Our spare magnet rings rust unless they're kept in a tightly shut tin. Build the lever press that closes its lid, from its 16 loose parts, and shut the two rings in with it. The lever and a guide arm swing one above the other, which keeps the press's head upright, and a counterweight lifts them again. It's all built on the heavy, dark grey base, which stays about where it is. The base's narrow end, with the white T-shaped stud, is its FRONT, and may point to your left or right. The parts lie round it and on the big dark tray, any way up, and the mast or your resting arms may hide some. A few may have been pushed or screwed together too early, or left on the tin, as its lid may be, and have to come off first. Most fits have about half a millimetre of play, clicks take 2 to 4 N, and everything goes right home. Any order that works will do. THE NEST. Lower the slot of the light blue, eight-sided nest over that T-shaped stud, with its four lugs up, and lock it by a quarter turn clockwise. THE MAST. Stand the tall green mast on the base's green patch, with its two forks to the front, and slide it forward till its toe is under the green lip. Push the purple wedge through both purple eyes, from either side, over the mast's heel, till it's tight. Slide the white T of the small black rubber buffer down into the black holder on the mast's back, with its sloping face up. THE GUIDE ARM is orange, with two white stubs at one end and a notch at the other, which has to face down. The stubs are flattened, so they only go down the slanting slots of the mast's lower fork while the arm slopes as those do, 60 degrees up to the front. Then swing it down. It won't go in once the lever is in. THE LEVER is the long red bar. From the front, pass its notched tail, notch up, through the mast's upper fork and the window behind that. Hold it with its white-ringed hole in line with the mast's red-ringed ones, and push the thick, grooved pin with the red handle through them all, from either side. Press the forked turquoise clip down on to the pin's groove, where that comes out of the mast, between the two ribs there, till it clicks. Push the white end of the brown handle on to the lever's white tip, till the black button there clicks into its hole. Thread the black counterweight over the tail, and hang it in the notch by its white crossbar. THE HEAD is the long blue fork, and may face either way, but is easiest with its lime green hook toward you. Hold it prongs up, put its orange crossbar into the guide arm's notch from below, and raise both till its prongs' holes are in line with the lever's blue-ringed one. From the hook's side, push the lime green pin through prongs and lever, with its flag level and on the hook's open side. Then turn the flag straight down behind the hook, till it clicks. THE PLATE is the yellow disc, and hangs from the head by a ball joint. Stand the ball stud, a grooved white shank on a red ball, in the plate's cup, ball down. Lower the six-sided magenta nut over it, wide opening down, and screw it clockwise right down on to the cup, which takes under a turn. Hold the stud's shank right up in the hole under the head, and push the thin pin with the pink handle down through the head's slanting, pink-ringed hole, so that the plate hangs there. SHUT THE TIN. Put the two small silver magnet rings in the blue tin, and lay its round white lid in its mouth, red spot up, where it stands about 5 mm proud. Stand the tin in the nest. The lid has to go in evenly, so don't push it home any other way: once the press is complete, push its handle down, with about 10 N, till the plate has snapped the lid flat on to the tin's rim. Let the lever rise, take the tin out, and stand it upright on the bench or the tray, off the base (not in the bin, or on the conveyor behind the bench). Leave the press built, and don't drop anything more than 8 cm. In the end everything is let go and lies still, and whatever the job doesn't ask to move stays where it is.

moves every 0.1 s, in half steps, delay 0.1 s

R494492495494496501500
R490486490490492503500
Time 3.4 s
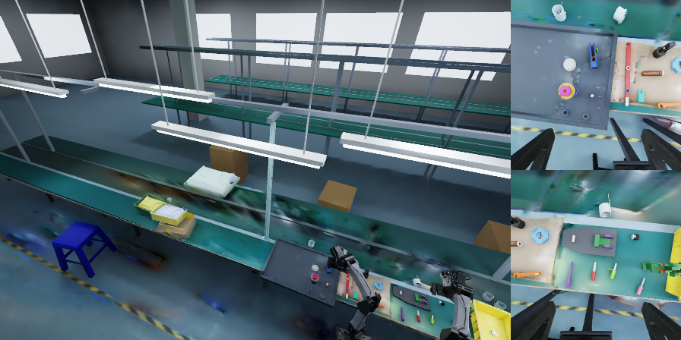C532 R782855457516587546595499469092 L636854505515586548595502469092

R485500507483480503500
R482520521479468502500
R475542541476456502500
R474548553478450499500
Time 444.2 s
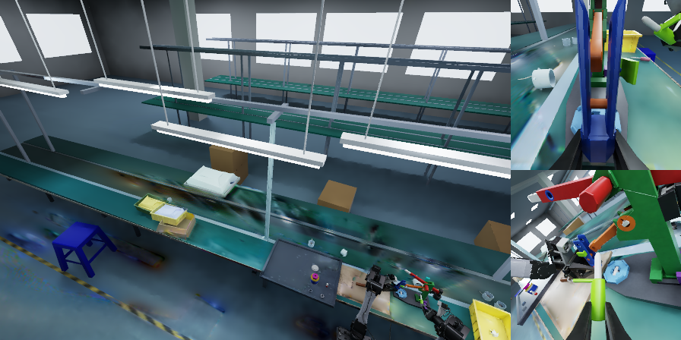C532 R777904464477514596579561510014 L760920502592519465464500407029

L512498504
L514496505
L514494505
L515492506
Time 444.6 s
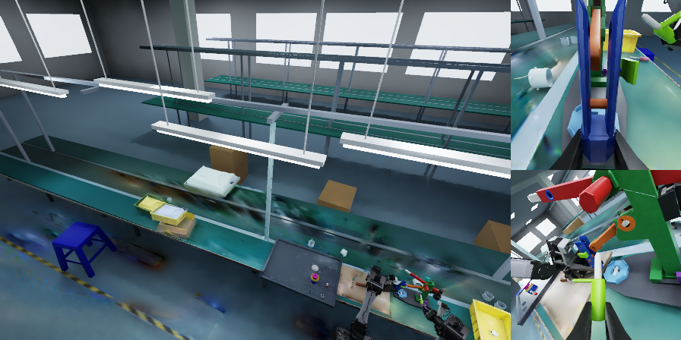C532 R777904464477514596579561510014 L761921501591519464463499407029

L516492505501502498490
L519492504
L520492503
L519492504
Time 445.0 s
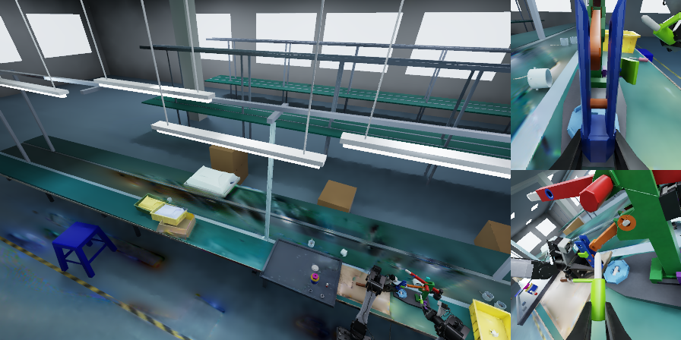C532 R777904464477514596579561510014 L761921501591518463463498407029

L519492504
L519492504
L519492504
L516494505
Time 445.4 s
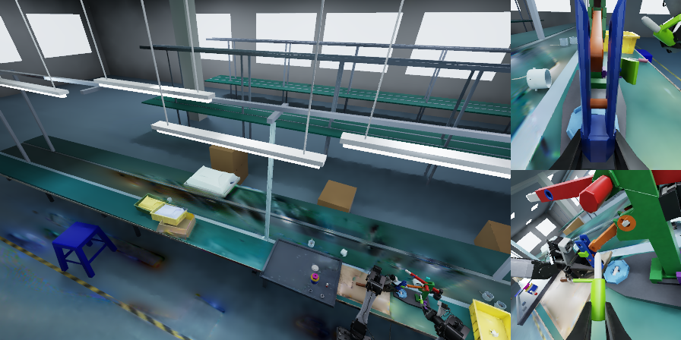C532 R777904464477514596579561510014 L762920501591518462462498407029

L510496507
L504500508
L501500508
L501502508
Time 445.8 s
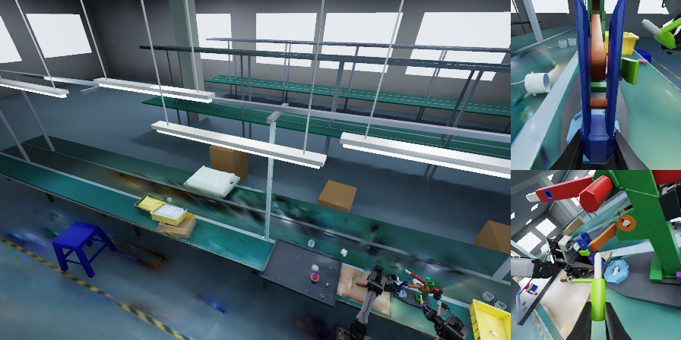C532 R777904464477514596579561510014 L763920500591518462461499408029

L500500507
L500500507
L499500504
hold
hold
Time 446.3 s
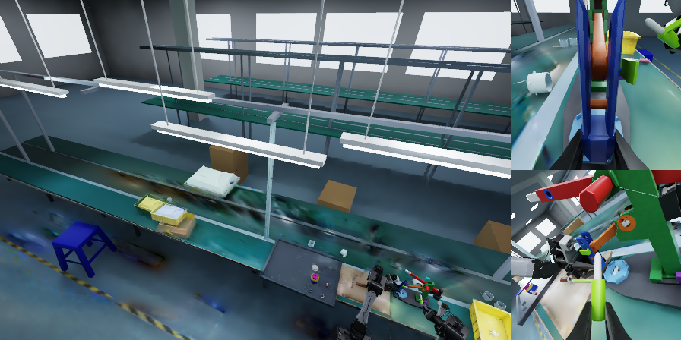C532 R777904464477514596579561510014 L764920501591518462462499408029

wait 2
L502500501
L506500499
L507500498
L507500498502500501490
L507500498
L506500495
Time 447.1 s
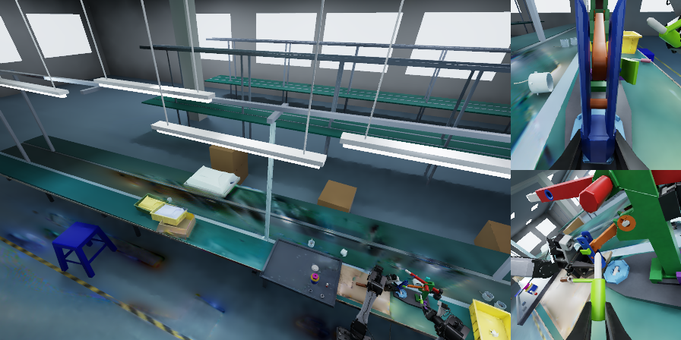C532 R777904464477514596579561510014 L764920501591519463463500407029

L508502493
L507502490
L509502492
L509502492
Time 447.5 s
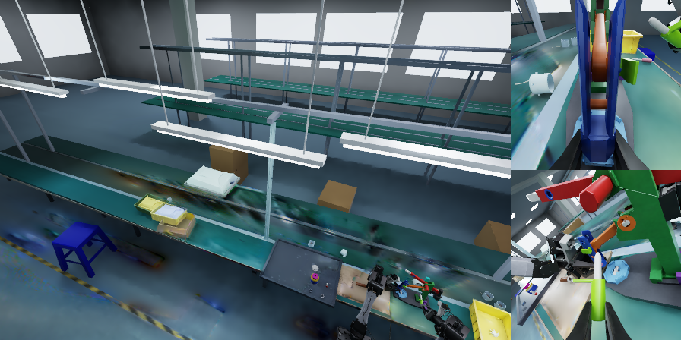C532 R777904464477514596579561510014 L765919501591519464463501407029

L510502493
L510502493
L514502491
L514502491
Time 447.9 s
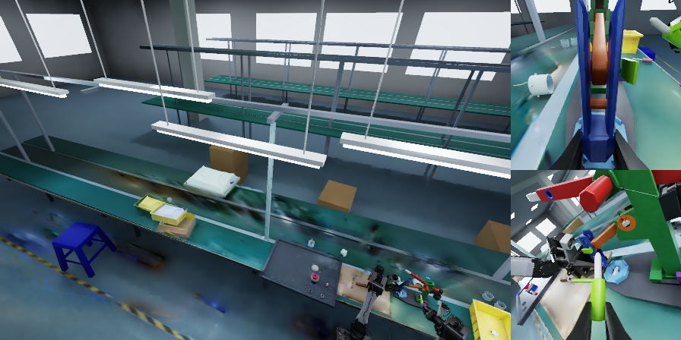C532 R777904464477514596579561510014 L766919501591519463463501407029

L518502489
L520500490
L516500492
L517500490
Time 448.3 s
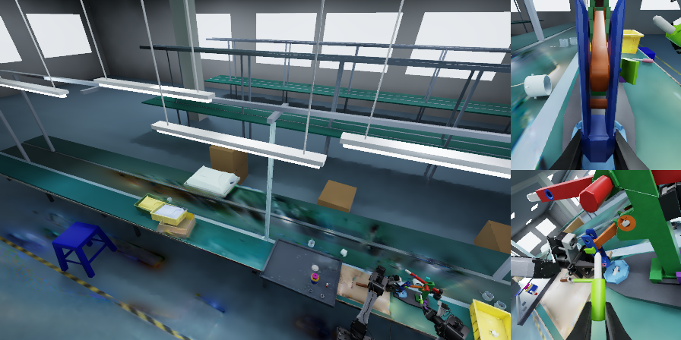C532 R777904464477514596579561510014 L768920500591519463462500407029

L517500490
L517500490
L513500492
L508500496
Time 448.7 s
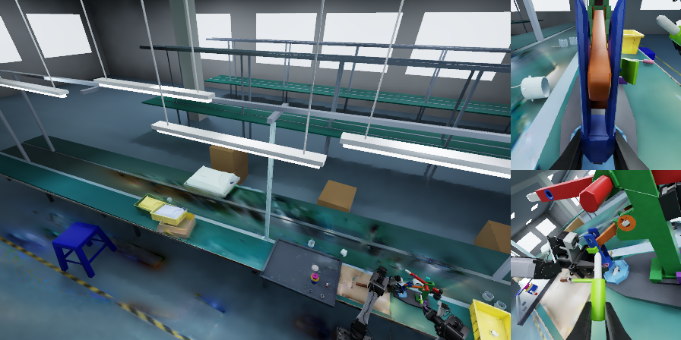C532 R777904464477514596579561510014 L769920499591520463462500407029

L505500496
L504500498
L504498498
L502500497
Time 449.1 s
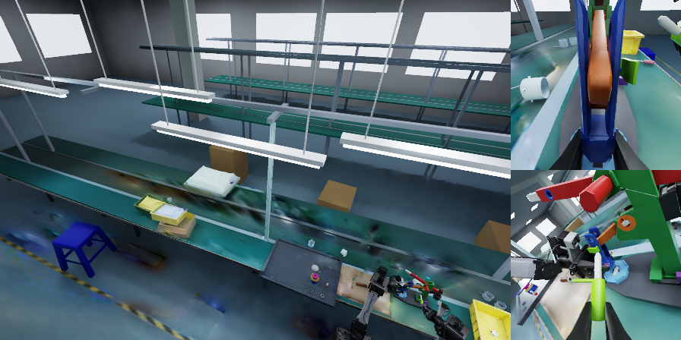C532 R777904464477514596579561510014 L770920499591519463462500407029

hold
hold
hold
hold
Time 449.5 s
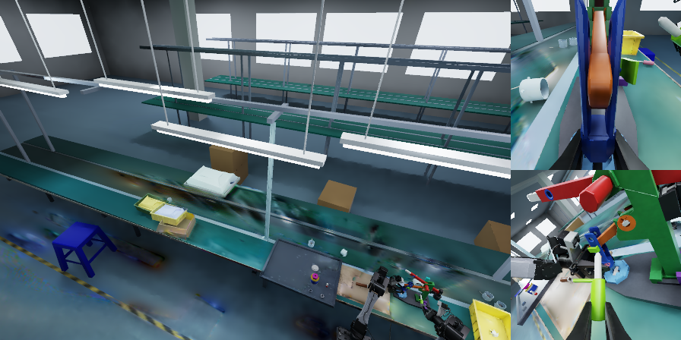C532 R777904464477514596579561510014 L770920498591519463462500407029

L499496502
L498492503
L495490504
L494486505
L494482505
L494478505
L492474504
L492472504
L490468503
L492462501
L492458501
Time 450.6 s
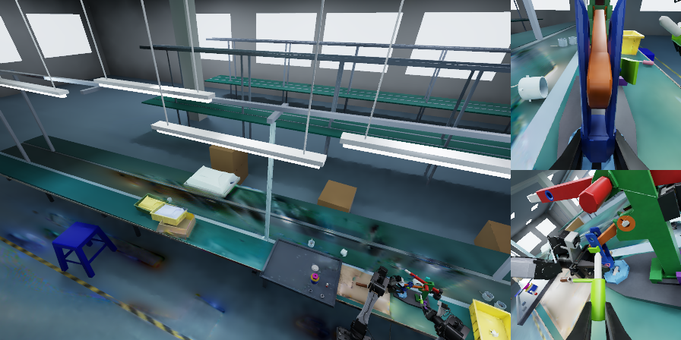C532 R777904464477514596579561510014 L770920498591520463462498407029

L492452501
L493448502
L492442504504500495490
L492438504505500494490
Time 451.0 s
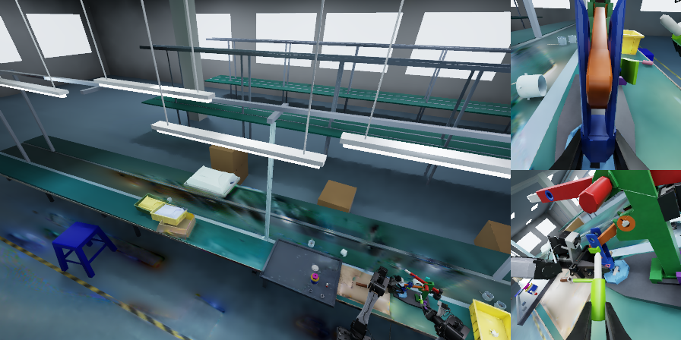C532 R777904464477514596579561510014 L770920498590520462462497407029

L493436502506502492490
L492436504504502491490
L493438502504502491490
L493438502503502490490
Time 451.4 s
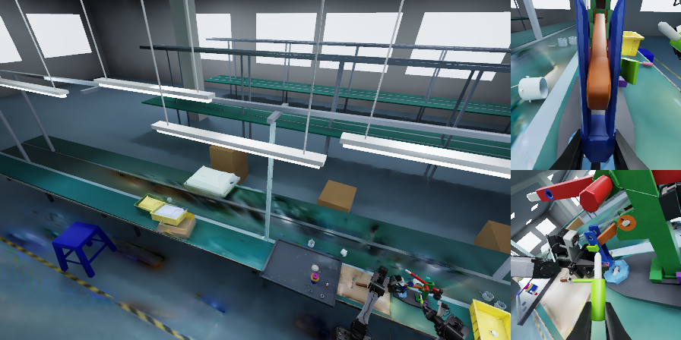C532 R777904464477514596579561510014 L770919498591520463462497407029

L492436501504502488490
L490434503504502488490
L489436502504502488490
L489438502502500487490
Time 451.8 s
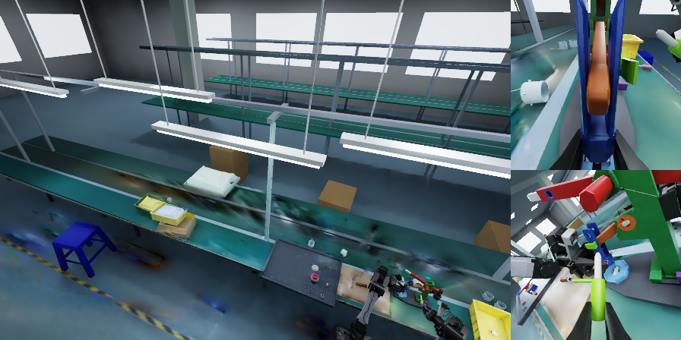C532 R777904464477514596579561510014 L771917498591518462462498408029

L489438502501500488490
L487440500501500488490
L487442500503502490490
L488442499503500490490
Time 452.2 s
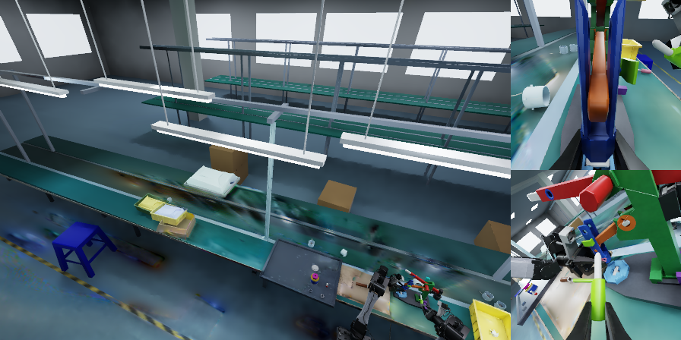C532 R777904464477514596579561510014 L771915498591515462462498407029

L490442500503502490490
L490442500504502488490
L490442500504502488490
L491442498506500489490
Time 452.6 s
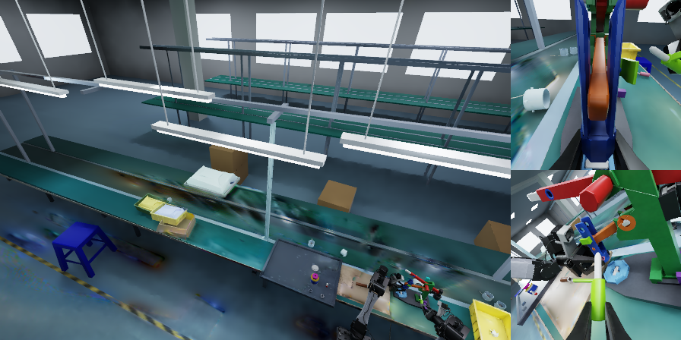C532 R777904464477514596579561510014 L771914498592513462462497408029

L492446497504500491490
L494448495504500491490
L495446496503500490490
L495446496503500490490
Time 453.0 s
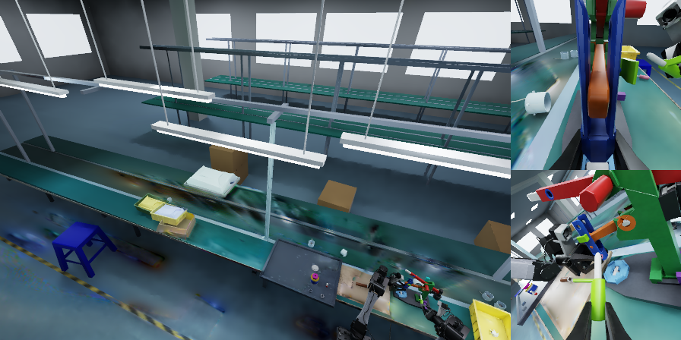C532 R777904464477514596579561510014 L771912498592510462462497408029

L494446498503500490490
L494450498504500491490
L494456498503500492490
L494460495500500493490
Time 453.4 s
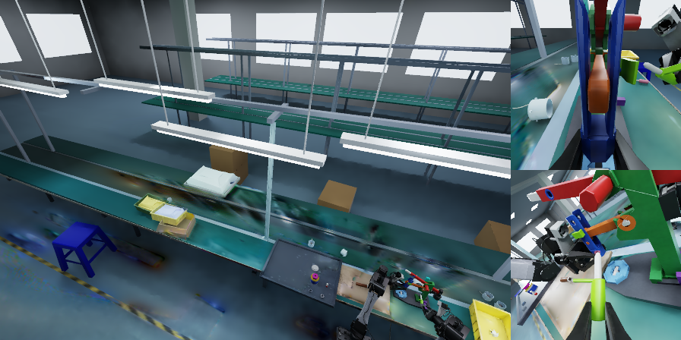C532 R777904464477514596579561510014 L771909499592507462462499408029

L494462495
L492466497
L491472496
L491476496
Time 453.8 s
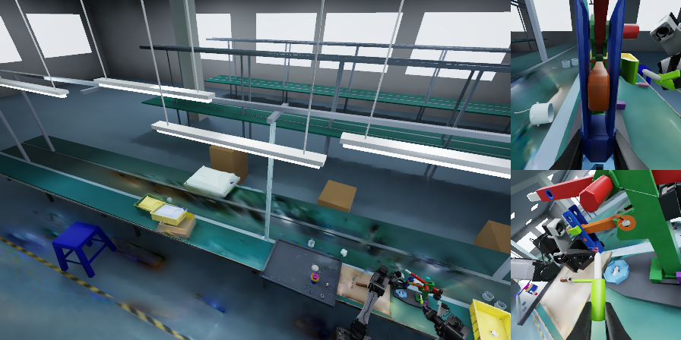C532 R777904464477514596579561510014 L771907499592505462462500408029

L491476496
L491478496
L492476497
L494474498
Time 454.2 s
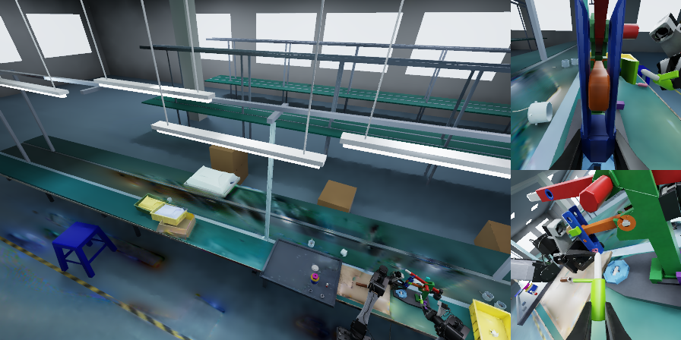C532 R777904464477514596579561510014 L771907498592505462462498408029

L497476500
L498486499
hold
L498506499
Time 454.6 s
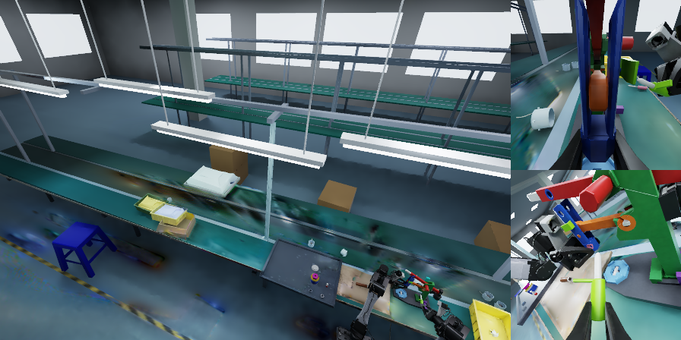C532 R777904464477514596579561510014 L771903498592505462462501408029

L498506499
L498506499
L498506499
L500504497
L500504497
L498504499
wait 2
L499500502
L499498504501500498490
L499496504
L500496507
L500494507500498497490
L500492507
L501490506501500496490
L502492504
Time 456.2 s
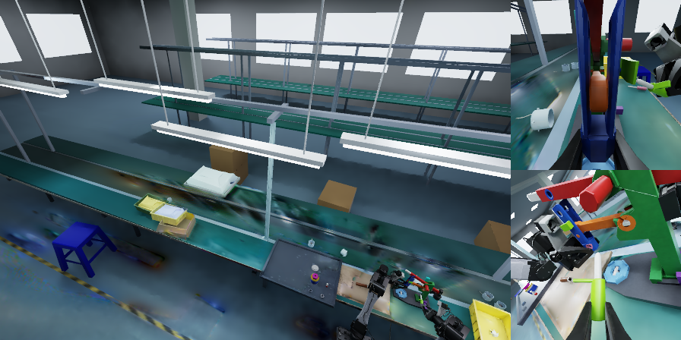C532 R777904464477514596579561510014 L770903498592504462462501408029

L503490502499500494490
L506490502
L507490500499498494490
L508488503500498493490
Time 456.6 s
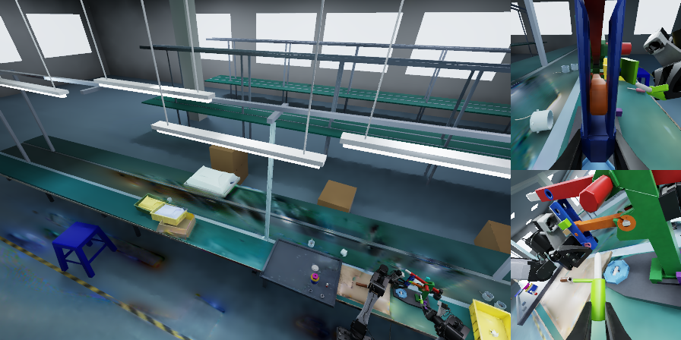C532 R777904464477514596579561510014 L770901498592503461461500408029

L506490505500498493490
L507494508500496493490
L508496506499496494490
L508498506499496494490
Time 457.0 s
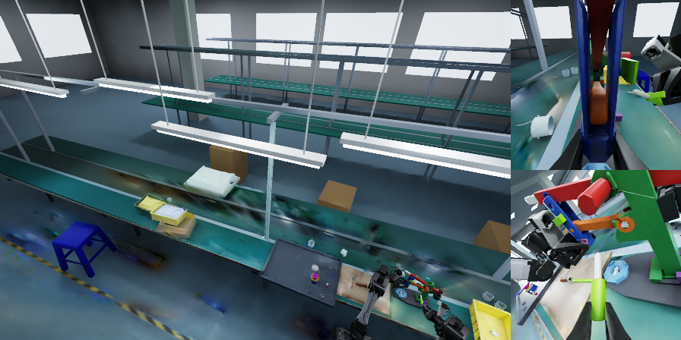C532 R777904464477514596579561510014 L771899497592500461461501408029

L508500509498496493490
L508500509499496492490
L510500510500496493490
L511498508502496491490
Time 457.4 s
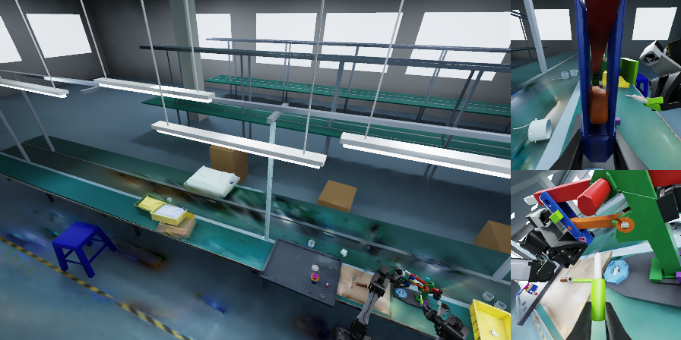C532 R777904464477514596579561510014 L771897497592498461461499408029

L512496511502496491490
L512492511503494490490
L514490511503494490490
L514488511501494488490
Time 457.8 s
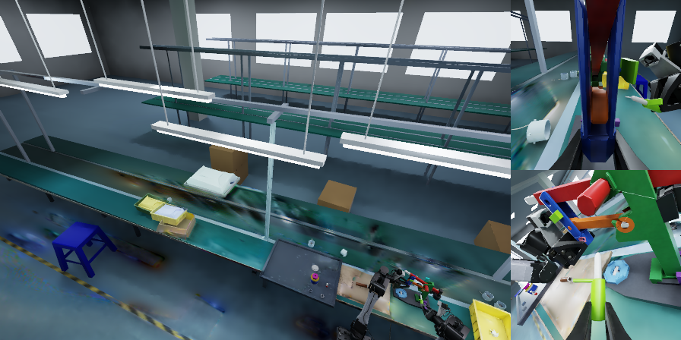C532 R777904464477514596579561510014 L771897496592497461461498408029

L516486509501496488490
L517484507501496488490
L516484509503496490490
L516484509503496490490
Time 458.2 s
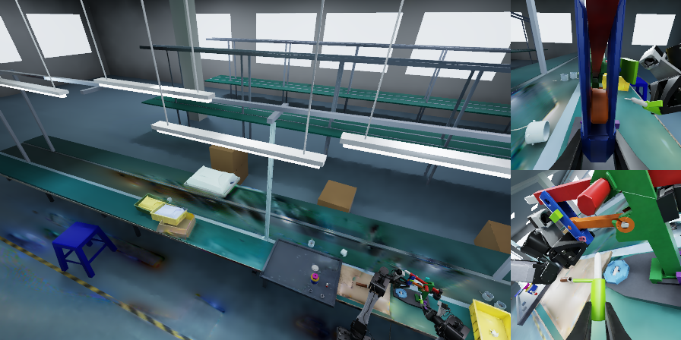C532 R777904464477514596579561510014 L771897496592495461461497408029

L516486509504496491490
L516486509504496491490
L516486509504496491490
L516486509504496491490
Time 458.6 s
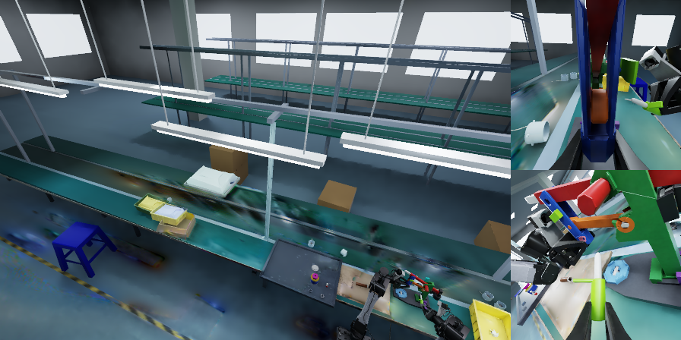C532 R777904464477514596579561510014 L772897496592494461461497408029

L514488508504496491490
L510492507504496495490
L504506508
L498514509
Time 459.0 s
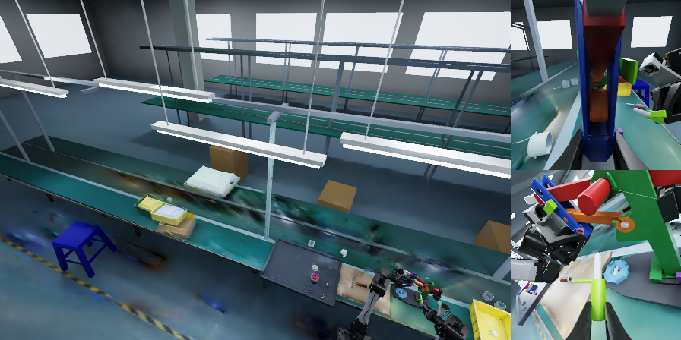C532 R777904464477514596579561510014 L774894496591491460460502408029

L498514509
L498514509
L498514506
L500514503
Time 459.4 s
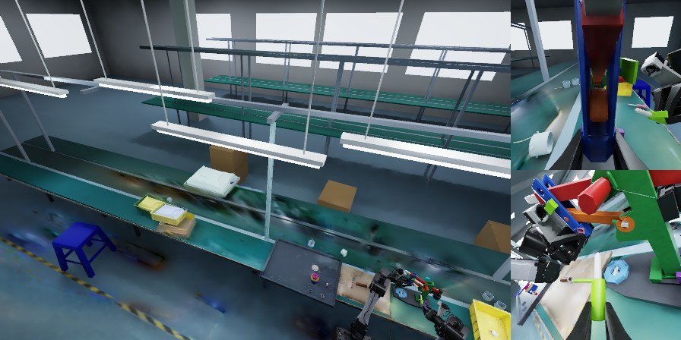C532 R777904464477514596579561510014 L774894496592491461461501408029

L500512500
L500512500
L500512500
L498510499
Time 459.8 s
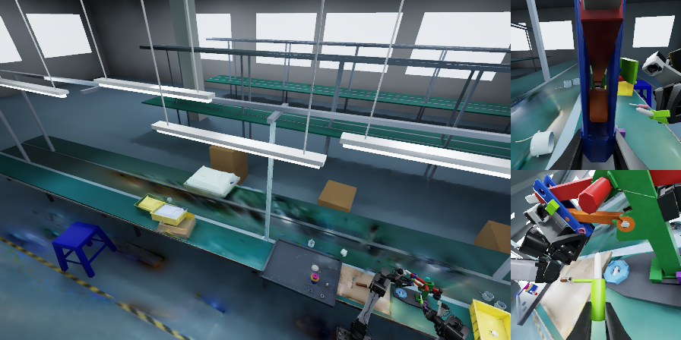C532 R777904464477514596579561510014 L774894497592491462462502408029

L498510499
L498510499
L496512499
L496512499
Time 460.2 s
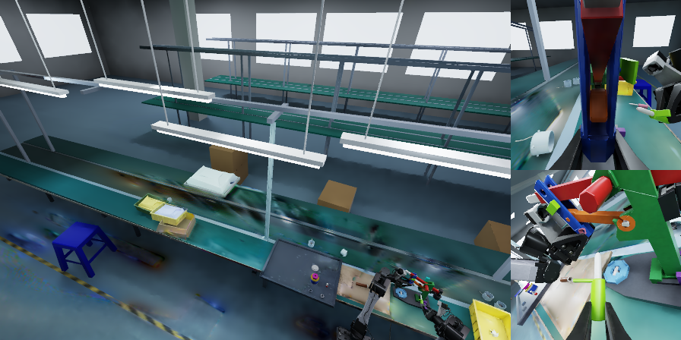C532 R777904464477514596579561510014 L774894497592491462462502407029

L494514498
L493514500
L492516501498500503490
L492516501
L493514500
L493514500
L493514500
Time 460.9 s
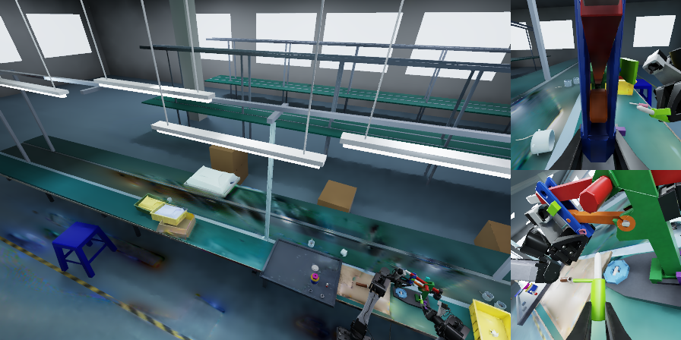C532 R777904464477514596579561510014 L774895497592492462462502407029

L494512498
L497508498
L500502497
L501496496
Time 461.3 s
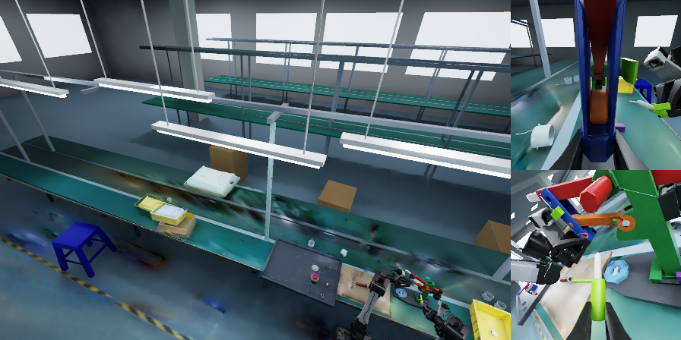C532 R777904464477514596579561510014 L773897497593492463463500407029

L501496496
L501496496
L501496496
L500496497
L500496500
L500496500
L500496500
L500496500
R498494496499502502490 L500496500
R499490492496502505490 L500496500
R498486486495506504490 L500496500
R497488483492508507490 L500496500
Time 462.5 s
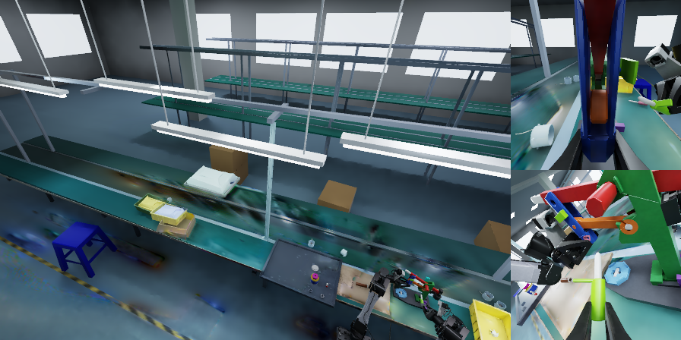C532 R777902464478514596580559510014 L773897497593492463463500407029

R493494482490510510490 L500496500
R491502481487512515490
R487512480480516520490
R483522480475520524490
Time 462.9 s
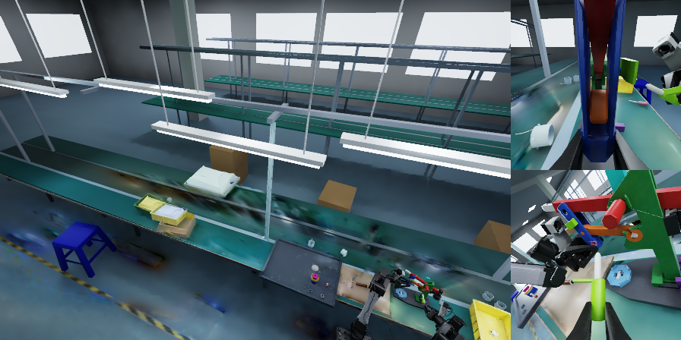C532 R776897462481514597581558507014 L773897497593492463463500407029

R480532483471522526490
R478540486469522529490
R476542495466522529490
R478538499464522525490
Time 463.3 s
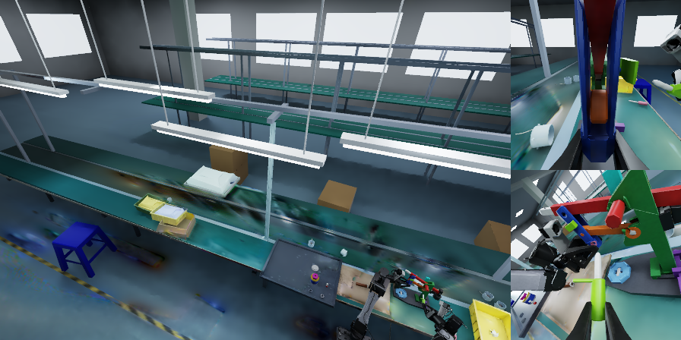C532 R774895460488520597579562497014 L773897497593492463463500407029

R482522507463520520490
R489500514463520513490
R493476522465518504490
R493468522467516498490
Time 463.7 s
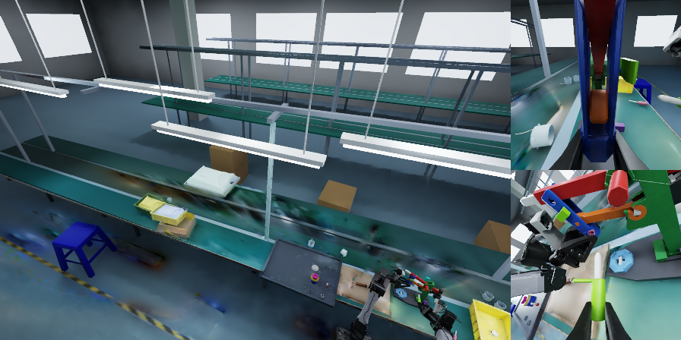C532 R768895463490533594574565485014 L773897497593492463463500407029

R493462522466516492490
R493460522466514489490
R493458522465512487490
R498464523466510485490
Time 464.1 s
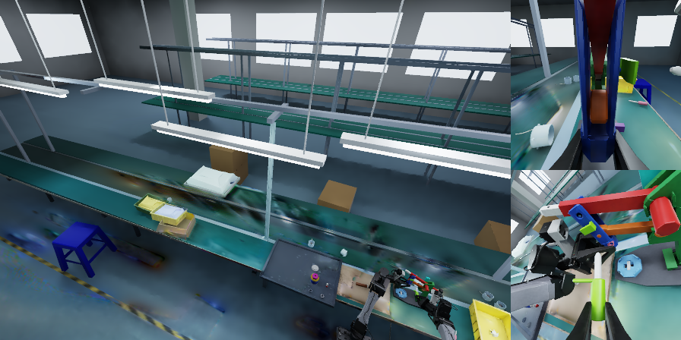C532 R764883469493542590578559479014 L773897497593492463463500407029

R501478518468510486490
R504484515472510487490
R505490514477508488490
R507486515481506486490
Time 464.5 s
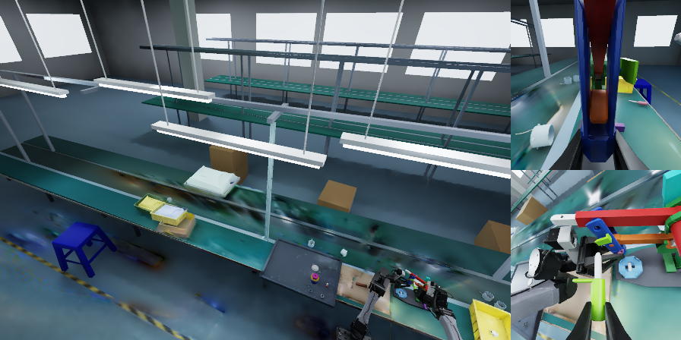C532 R761877473496554584581551472014 L773897497593492463463500407029

R510490517486506489490
R511496516487506490490
R512500514490504493490
R510500507493504492490
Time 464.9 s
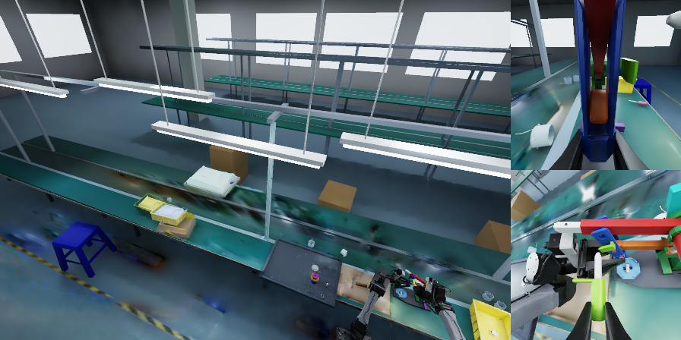C532 R762875476499558581582547468014 L773897497593492463463500407029

R509500504495502494490
R506498502496502495490
R505498504496502495490
R505496504498502493490
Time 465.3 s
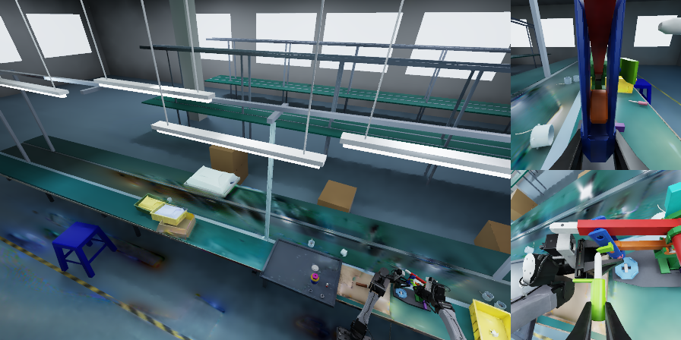C532 R762875477499559580582546467014 L773897497593492463463500407029

R505498504498502493490
R505498504
R504500501
hold
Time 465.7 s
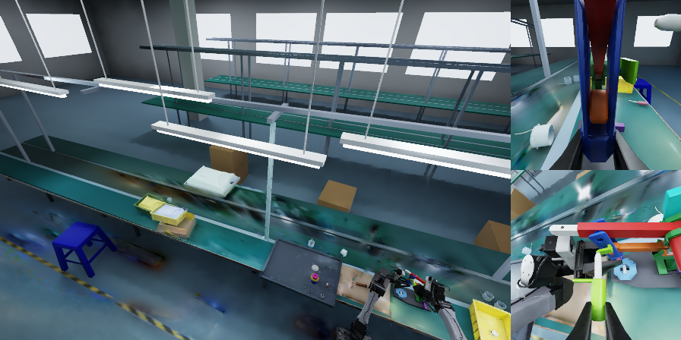C532 R762875477501560580583544465014 L773897497593492463463500407029

hold
hold
hold
hold
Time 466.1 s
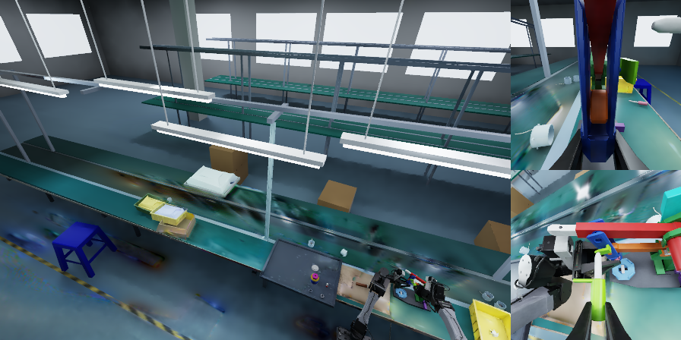C532 R763875477502561580583543465014 L773897497593492463463500407029

L500496500
L501496498
L503494500
L503494500
L502492501
L503492500
L502490501
L502492501
L502492501
L502492501
L502490501
L502492501
L502492501
L502492501
L502492501
L502492501
L502492501
L502494501
L502494501
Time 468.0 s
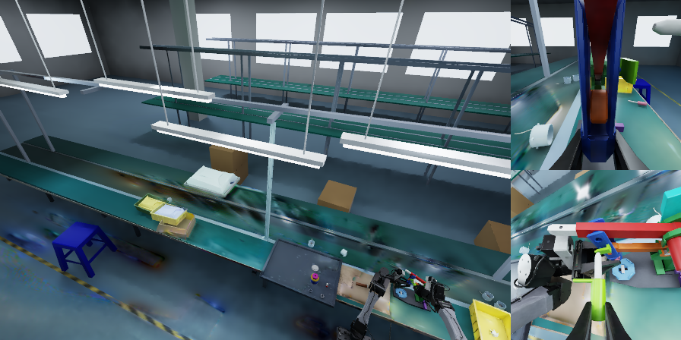C532 R763875477502561580583543465014 L773897497592493463462499407029

L502496501
L502496501
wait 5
L500498500
L500496500
hold
L503498500
hold
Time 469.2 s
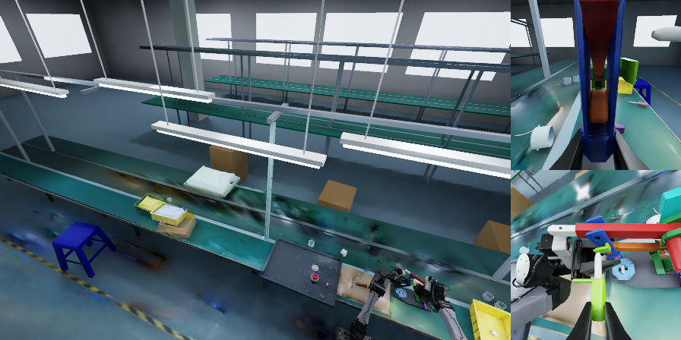C532 R763875477502561580583543465014 L773896497592493463462500407029

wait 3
R500500503
R502500504
R504500508
R504500511498500499490
R506502512
R506504512
R506506509
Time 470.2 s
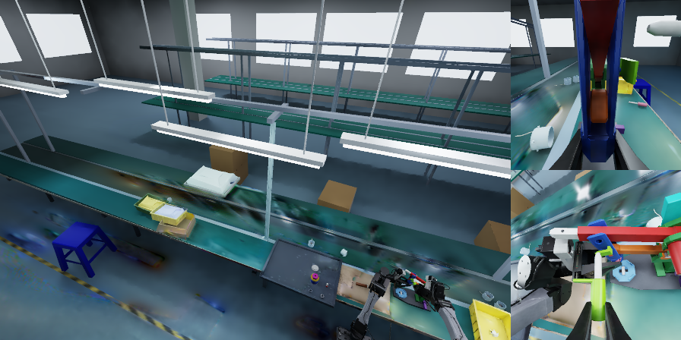C532 R763874478502560580583543465014 L773896497592492463462500407029

R506506509
R507504510497498498490
R508502513
R509504512
